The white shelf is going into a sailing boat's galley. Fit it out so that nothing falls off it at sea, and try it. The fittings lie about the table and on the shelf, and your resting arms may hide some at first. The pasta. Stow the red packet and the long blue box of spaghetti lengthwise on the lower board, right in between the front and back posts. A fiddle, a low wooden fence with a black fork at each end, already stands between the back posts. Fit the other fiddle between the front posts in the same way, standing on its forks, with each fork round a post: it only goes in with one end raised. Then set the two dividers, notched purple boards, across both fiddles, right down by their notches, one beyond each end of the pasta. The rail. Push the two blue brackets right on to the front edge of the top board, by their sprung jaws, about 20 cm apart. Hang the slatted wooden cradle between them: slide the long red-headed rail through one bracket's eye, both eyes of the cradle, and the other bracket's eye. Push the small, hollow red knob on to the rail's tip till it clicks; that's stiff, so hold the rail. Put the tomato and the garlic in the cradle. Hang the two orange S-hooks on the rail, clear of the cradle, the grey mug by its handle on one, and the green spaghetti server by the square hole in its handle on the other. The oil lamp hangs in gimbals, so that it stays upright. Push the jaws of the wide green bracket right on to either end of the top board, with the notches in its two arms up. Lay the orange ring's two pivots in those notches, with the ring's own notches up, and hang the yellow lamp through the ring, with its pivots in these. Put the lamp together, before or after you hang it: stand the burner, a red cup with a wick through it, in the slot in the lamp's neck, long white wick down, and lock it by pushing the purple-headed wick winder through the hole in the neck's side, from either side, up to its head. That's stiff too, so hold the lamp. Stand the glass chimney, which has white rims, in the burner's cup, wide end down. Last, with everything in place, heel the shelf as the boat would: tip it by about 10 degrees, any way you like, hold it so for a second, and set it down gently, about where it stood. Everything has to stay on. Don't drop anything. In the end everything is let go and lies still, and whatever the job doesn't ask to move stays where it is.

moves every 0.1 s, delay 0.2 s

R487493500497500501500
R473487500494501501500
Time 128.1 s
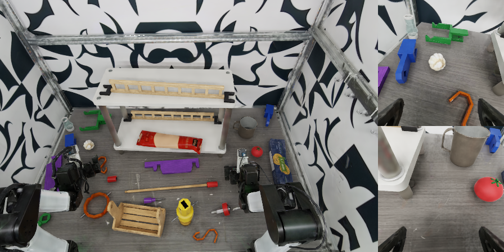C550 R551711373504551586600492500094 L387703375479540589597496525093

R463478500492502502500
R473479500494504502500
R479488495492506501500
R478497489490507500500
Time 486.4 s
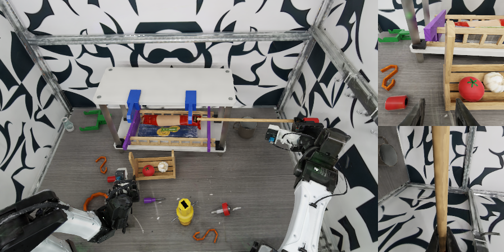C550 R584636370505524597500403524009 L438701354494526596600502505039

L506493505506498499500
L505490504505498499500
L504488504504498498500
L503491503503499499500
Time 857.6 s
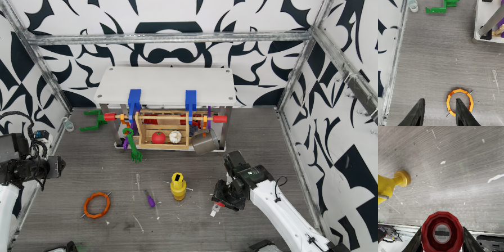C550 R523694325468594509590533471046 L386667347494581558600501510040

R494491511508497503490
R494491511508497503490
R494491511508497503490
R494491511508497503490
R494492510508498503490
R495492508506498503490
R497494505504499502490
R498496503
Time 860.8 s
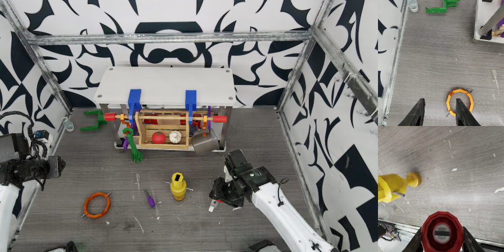C550 R521689328462591518590541486046 L386667347494581558600501510040

R490491504515477502490
R489490505515477502490
R489488506516477503490
R488487506516477503490
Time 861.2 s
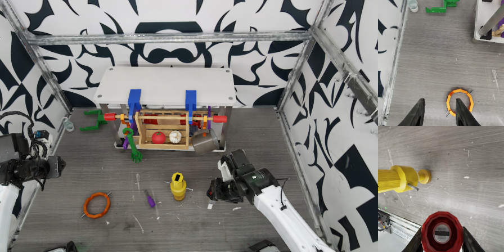C550 R518686329456587522590543511046 L386667347494581558600501510040

R487486507517476503490
R487483508518477503490
R487481509519477504490
R487480509519477504490
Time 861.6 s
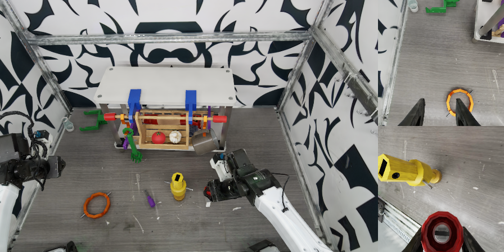C550 R515683330449583523583541537046 L386667347494581558600501510040

R487480509519477504490
R485479509519477504490
R485480510519478504490
R485480510518478504490
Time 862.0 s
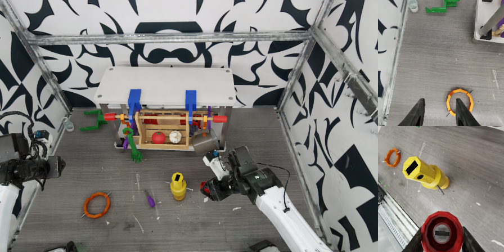C550 R511678332441577525571535561046 L386667347494581558600501510040

R485481510518478504490
R484479510518478504490
R484479510518478505490
R483478510518478505490
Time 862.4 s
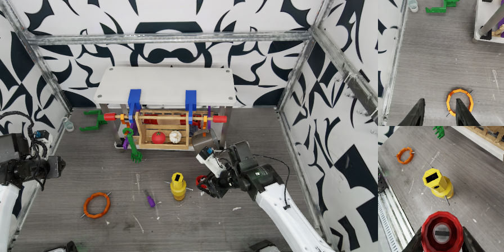C550 R508672334434571524556525579046 L386667347494581558600501510040

R483478510518478505490
R483476509518478505490
R483475509518478505490
R487483506513484504490
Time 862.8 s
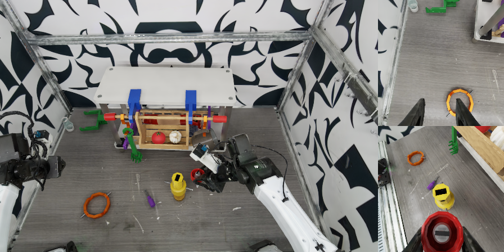C550 R503665337427565522537511592046 L386667347494581558600501510040

R492492503507490503490
R496499500502494502490
R497500500500496502490
R498501501
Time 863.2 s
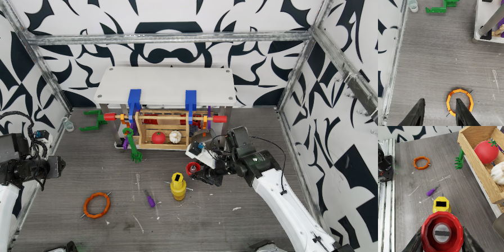C550 R500661339423561519525501597046 L386667347494581558600501510040

hold
hold
hold
hold
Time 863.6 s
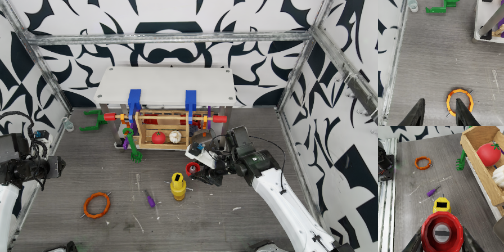C550 R500661339422560519523500597046 L386667347494581558600501510040

hold
hold
hold
hold
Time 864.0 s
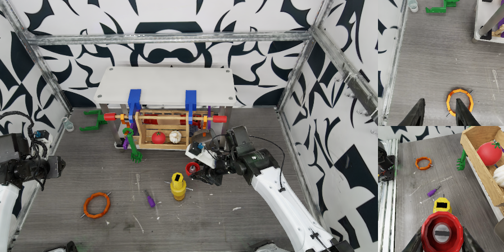C550 R500661339422560517523502597046 L386667347494581558600501510040

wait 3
R491502502
R482504504500501500490
R477506506
R478507507501503499490
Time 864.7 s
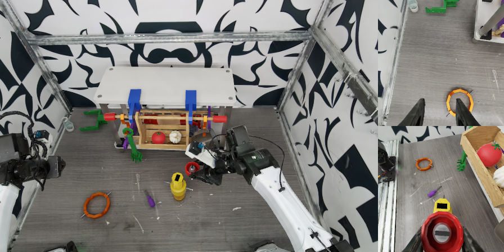C550 R498661339421559516522503598046 L386667347494581558600501510040

R483508509502504498490
R491509509501505498490
R493510508501505498490
R494510507501505498490
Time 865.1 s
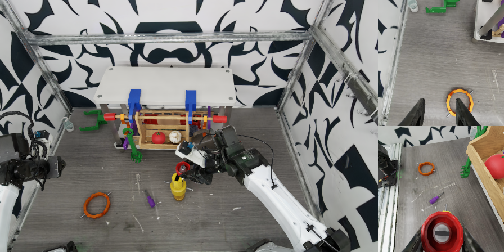C550 R491661340420558515520502598046 L386667347494581558600501510040

R492511505501504497490
R492512505500503497490
R492513506500503497490
R493512506500504497490
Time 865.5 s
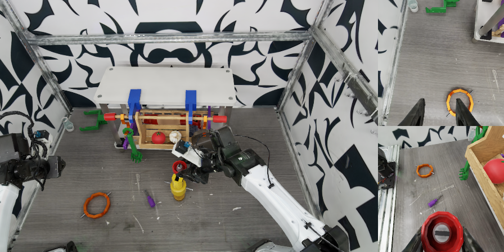C550 R489662340420557516521502598046 L386667347494581558600501510040

R495509505501504498490
R498508504501504498490
R500508504501503498490
R501509503501503497490
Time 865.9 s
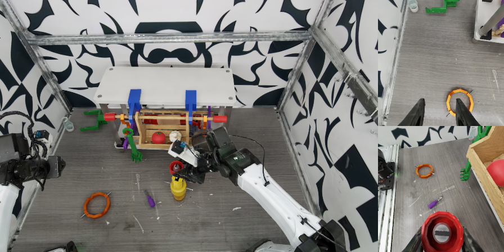C550 R487662341420557517522502598046 L386667347494581558600501510040

R501509503501503497490
R501509503500503497490
R501509503500503497490
R500509502500503497490
R501509502501503498490
R501508502501502498490
R501508502501502498490
R501508502501502498490
R501507502501502498490
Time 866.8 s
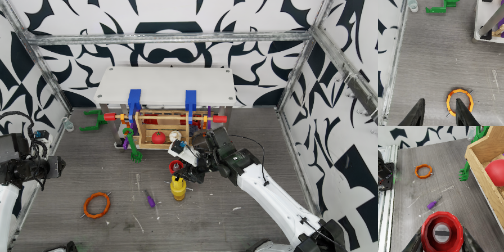C550 R487663342420558517522502597046 L386667347494581558600501510040

R501508502501502498490
R501508502501502498490
R501508502501502498490
R501508502501502497490
R501508502501502497490
R501507501500502498490
R501506501
R500506501
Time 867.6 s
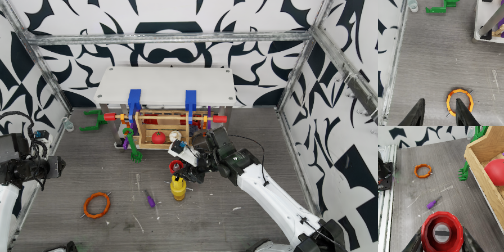C550 R487663342420558518523502597046 L386667347494581558600501510040

R500506501
R500506501
R500506501
R500506501
R500506501
R501504501
R501502501
hold
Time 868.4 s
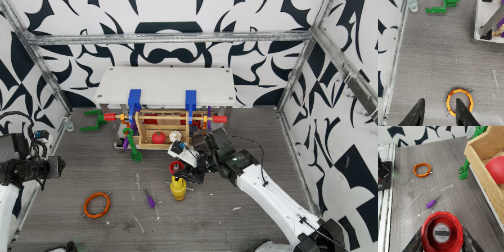C550 R487664342421559518524502597046 L386667347494581558600501510040

hold
R500505500
R500509500
R500510500
R499508500
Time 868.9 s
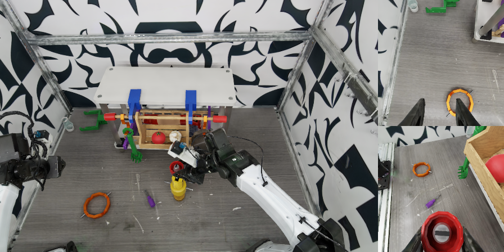C550 R487666342422559518524502597046 L386667347494581558600501510040

R499505501
R498505501
R499505501
R499505500
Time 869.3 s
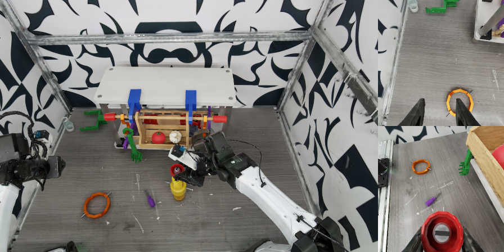C550 R487669342422560518524502597046 L386667347494581558600501510040

R499503500
hold
R499498501
R499498500
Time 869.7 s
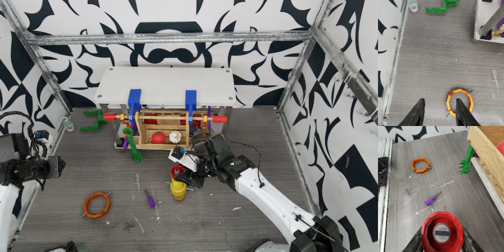C550 R487671342422560518524502597046 L386667347494581558600501510040

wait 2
R499501500
R499504500
R499507500
R500508500
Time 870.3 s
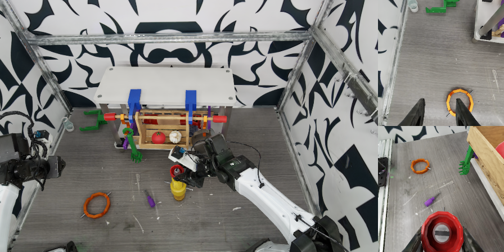C550 R487671342422559519524501597046 L386667347494581558600501510040

R499507500
R499507501
R499505500
R499503500
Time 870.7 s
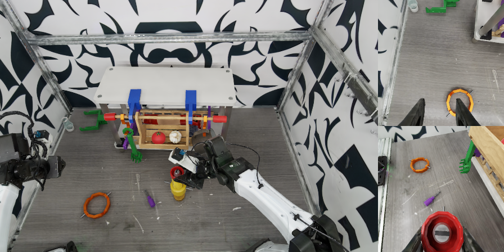C550 R487674342422559519524501597046 L386667347494581558600501510040

hold
hold
R500504500
R500507500
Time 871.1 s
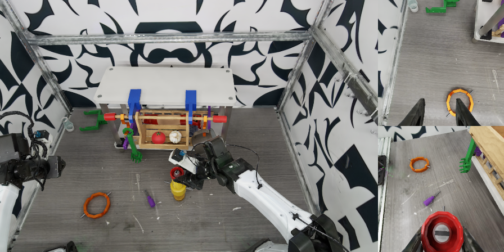C550 R487674342422559519524501597046 L386667347494581558600501510040

R500507499
R500506500
R500506499501500500490
R499505499
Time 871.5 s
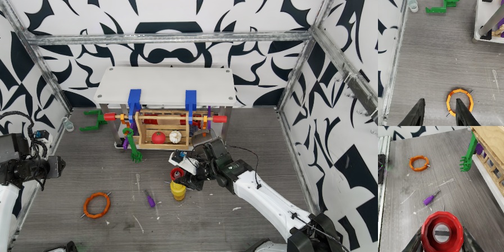C550 R487676342422559519524501597046 L386667347494581558600501510040

R499506499
R499506499
R500505499
R500503499
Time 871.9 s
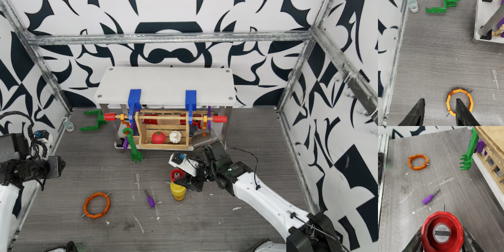C550 R487678342422559520525500597046 L386667347494581558600501510040

hold
hold
hold
hold
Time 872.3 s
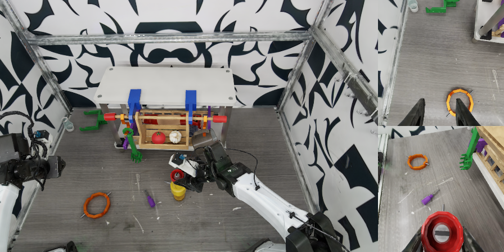C550 R487679342422559520525500597046 L386667347494581558600501510040

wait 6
R500501499499500500520
R500501499499499500520
R500501499499500500518
hold
hold
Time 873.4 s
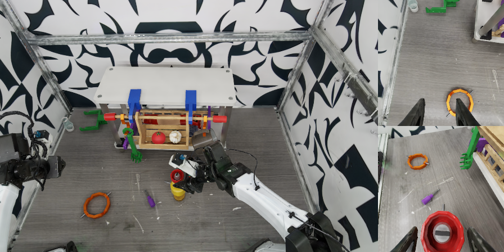C550 R487679342422559520525500597065 L386667347494581558600501510040

hold
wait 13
R507493498 L500506514502501501512
R514489497 L500512528505501501512
R520483496 L501518540507501501507
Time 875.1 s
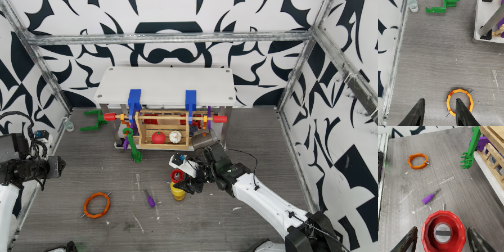C550 R487680341422559519524501597065 L386666347494581558600501510045

R517483498 L500516535506500501500
R519483497 L498511538508499501508
R523485495501501499500 L497509542510499502508
R529484496500503499500 L497513547510499502500
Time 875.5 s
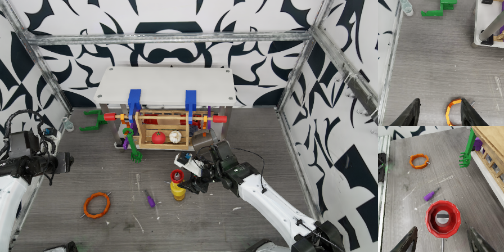C550 R492676340421559519525502597065 L387672357495579561600501508055

R522486496 L498512537508499501500
R521491497500505499500 L497510538508499501507
R522497499498508498500 L498508541510499501507
R528498501497512497500 L498512547510500501500
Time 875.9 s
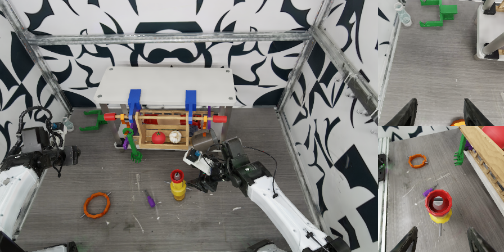C550 R499671340423559523529502596065 L387677368494576565600501508062

R523501502497511497500 L499510537508500501500
R524503503497513496500 L498509537508499501507
R526505504496515495500 L499508540509499501507
R531505506496518495500 L499511547509499501500
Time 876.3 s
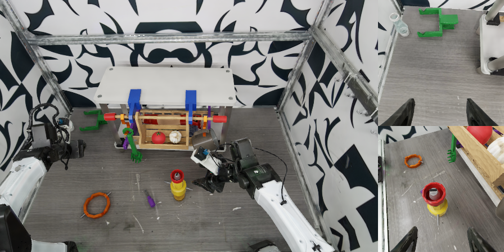C550 R505669340425560528537503593065 L386682379494573569600501508069

R526506505496515495500 L498506539508499501500
R527507505496515495500 L498500542510499501509
R529508505495516495500 L498495546512499501509
R533507506495518494500 L499499553513500501505
